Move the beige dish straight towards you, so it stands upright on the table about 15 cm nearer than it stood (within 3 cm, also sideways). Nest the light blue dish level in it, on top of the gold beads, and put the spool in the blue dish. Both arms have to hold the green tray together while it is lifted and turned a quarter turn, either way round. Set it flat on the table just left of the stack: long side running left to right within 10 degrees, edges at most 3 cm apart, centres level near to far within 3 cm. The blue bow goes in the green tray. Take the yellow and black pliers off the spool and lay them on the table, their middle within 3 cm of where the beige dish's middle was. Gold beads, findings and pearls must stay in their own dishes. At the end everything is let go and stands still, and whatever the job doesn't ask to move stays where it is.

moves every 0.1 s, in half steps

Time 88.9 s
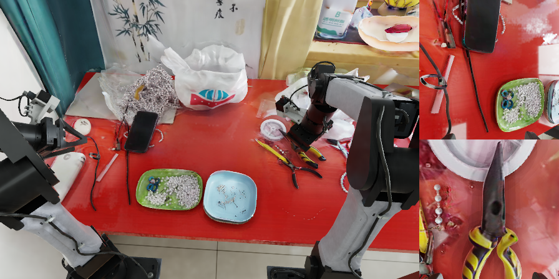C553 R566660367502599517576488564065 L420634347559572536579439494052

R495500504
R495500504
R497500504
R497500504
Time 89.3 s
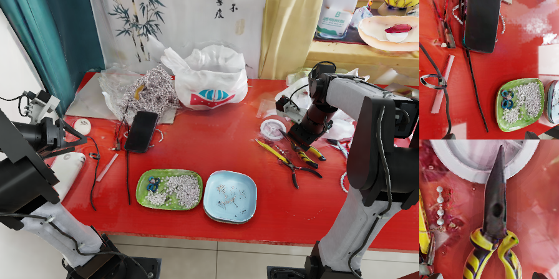C553 R566660367500599517575489565065 L420634347559572536579439494052

hold
hold
hold
hold
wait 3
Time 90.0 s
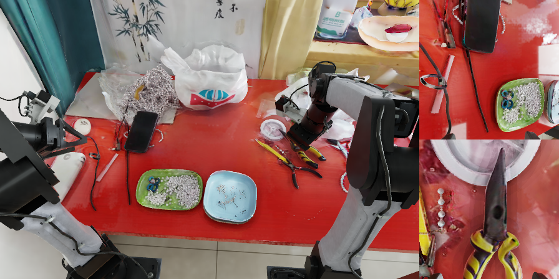C553 R566660367499598517575489565065 L420634347559572536579439494052

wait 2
R504504500
R510508502500502500500
R510510502
R510514502499504498500
R509514500
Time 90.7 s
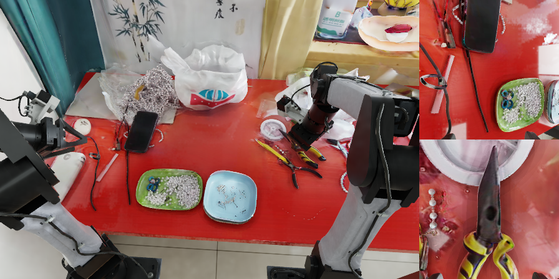C553 R567661368499598518575489565065 L420634347559572536579439494052

R508514498
R508516498
R506520495
R506522493
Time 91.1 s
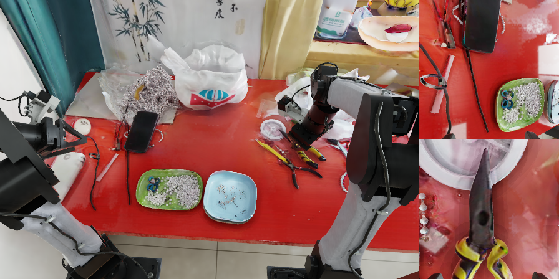C553 R568663369499598519576488564065 L420634347559572536579439494052

R505526491
R503530488
R501530484
R502534481
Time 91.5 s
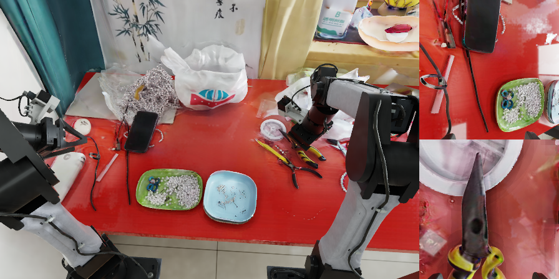C553 R568664371500598520576487564065 L420634347559572536579439494052

R502534481
R502534481
R502534481
R501534479
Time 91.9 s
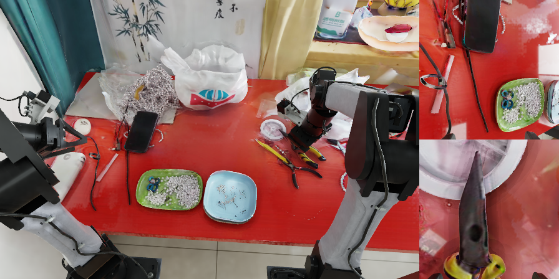C553 R568667371500598520576487564065 L420634347559572536579439494052

R501532479
R501532479
R501534479
R501532479
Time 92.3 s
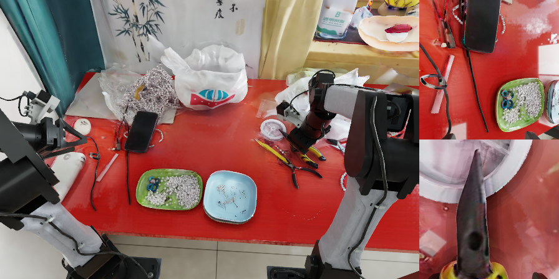C553 R568669371500598520576487564065 L420634347559572536579439494052

R501534479
R501534479
R501532479
R500500500500500500500
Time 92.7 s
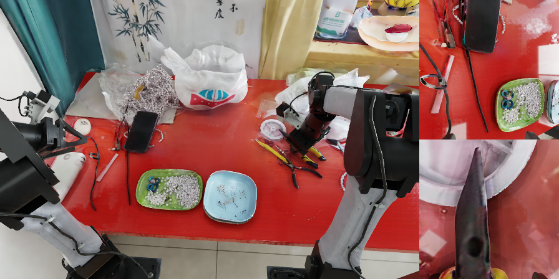C553 R568670371499598520576487564065 L420634347559572536579439494052

hold
R500498500
hold
R497498495500500500484
R497500488500500500485
R497500488500500500460
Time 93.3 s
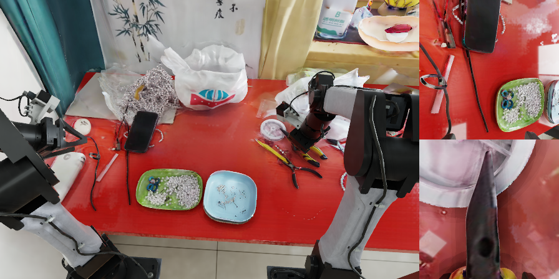C553 R568670371499598520576487564047 L420634347559572536579439494052

R497500488499500498460
R496500486499500498460
R498500486499500498460
R498500486499500498460
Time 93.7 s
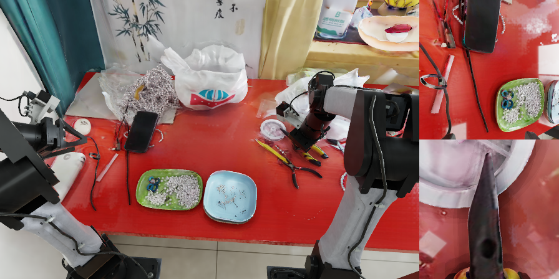C553 R568670371499598520576487564043 L420634347559572536579439494052

R494484483
R491466480
R480442476
R470416474
R446412475502494499490
R422418479502488499490
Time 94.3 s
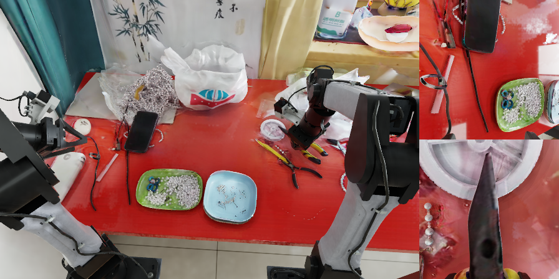C553 R564663370498598520574488566043 L420634347559572536579439494052

R425442478499486498490
R423462472495486498490
R423470472495486498490
R414472477496486497490
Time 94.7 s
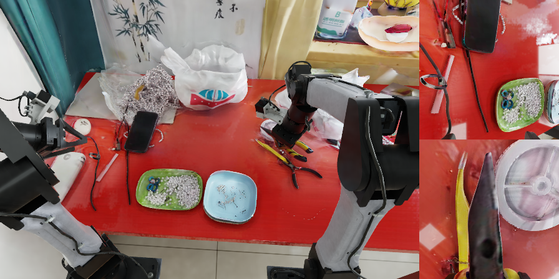C553 R553661368496598517567490573043 L420634347559572536579439494052

R437472483499490498490
R439474482499490498490
R436478482498490496490
R420482480496486497490
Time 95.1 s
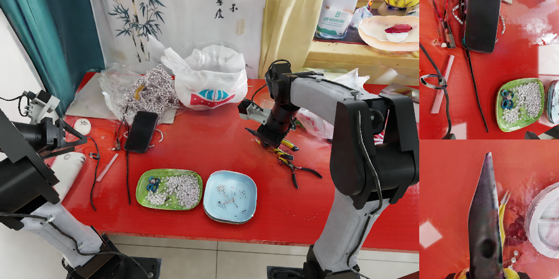C553 R539659367494598516559491580043 L420634347559572536579439494052

R434484482496490497490
R438492481494490496490
R439500478491490495490
R425502476491486495490
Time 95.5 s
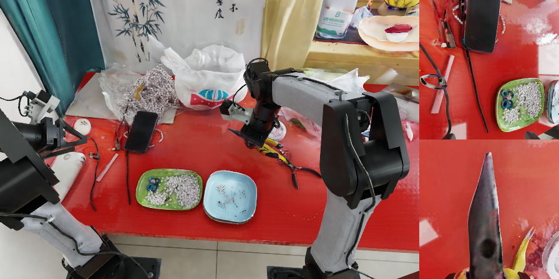C553 R528658366492599515551491585043 L420634347559572536579439494052

R417510475491482495490
R425518476491482495490
R455516479493490494490
R474522481494498496490
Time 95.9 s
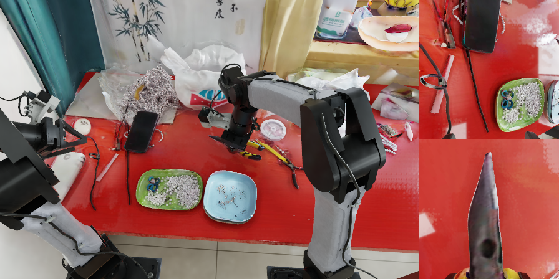C553 R517661364491599511542493591043 L420634347559572536579439494052

R482524484
R488520488
R489528485
R493532486
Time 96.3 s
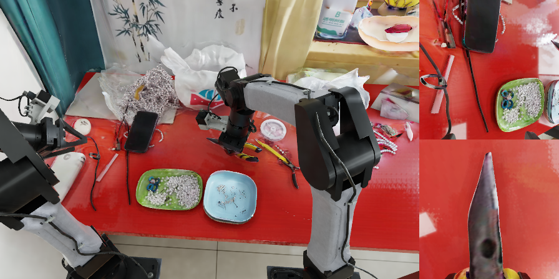C553 R515663364491599511542494591043 L420634347559572536579439494052

R495536485
R496534482
R496532482
R496528482
